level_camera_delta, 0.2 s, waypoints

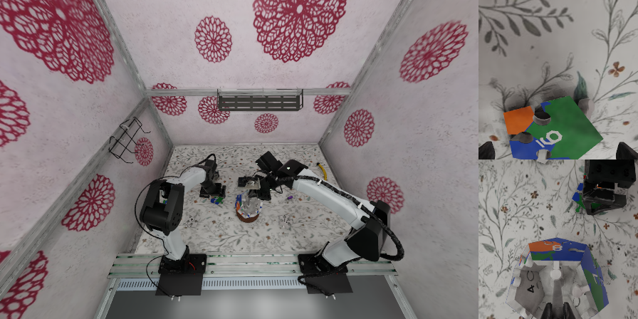R 50 599 292, -55 84 -1, -4 -2 100, 9. L -130 763 364, 21 98 -3, 97 -21 -10, 93. Camera 799, 0 77 64, 100 0 0

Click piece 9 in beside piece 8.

R499503502497529499491 L499504502500500500501
